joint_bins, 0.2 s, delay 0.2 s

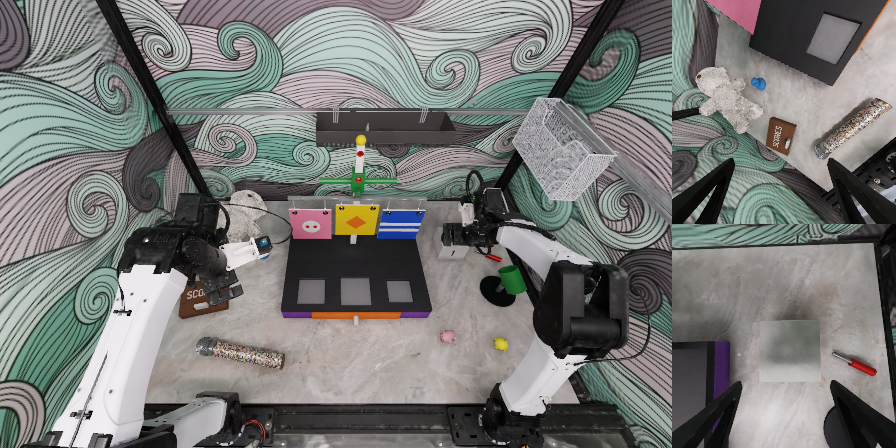R joints -3 108 81 -33 -1 -1, 466 -324 111, 51 -1 -86, -3 -100 -1, 95. L joints -2 72 84 -77 -2 64, 266 297 258, 41 2 -91, -83 -39 -38, 96. Camera -55 59 792, 65 0 -76, 0 -100 0

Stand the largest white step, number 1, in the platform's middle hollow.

128 128 129 128 128 128 251 128 128 128 128 128 128 255
